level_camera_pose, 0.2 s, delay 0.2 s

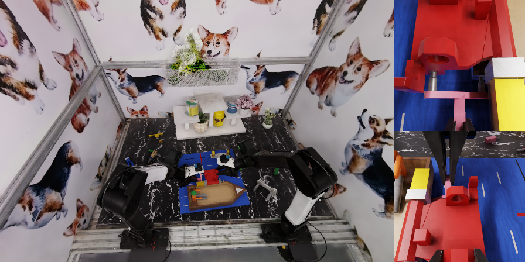R 99 787 421, -86 51 -7, -10 -3 99, 24. L -21 818 394, 70 71 9, 12 1 -99, 8. Camera 863, -1 75 66, 100 2 0
R525697355414551493490497599024 L495704348570571509512501401008

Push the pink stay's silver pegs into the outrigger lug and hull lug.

R525697355414551493490497599000 L497704349571570508511500401000
